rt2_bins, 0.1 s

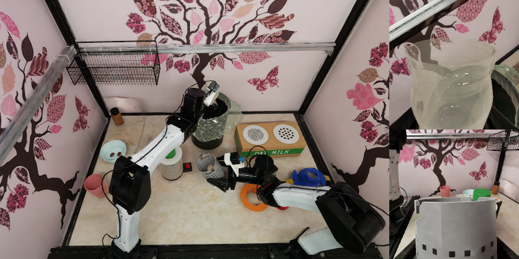R 247 0 223, 18 98 -1, 98 -18 -1, 76. L 531 7 329, 90 -35 -25, -42 -80 -42, 74. Camera -132 62 905, 65 0 -76, -2 -100 -1

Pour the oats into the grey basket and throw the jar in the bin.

0 128 128 128 128 128 128 158 130 128 127 125 128 126 163
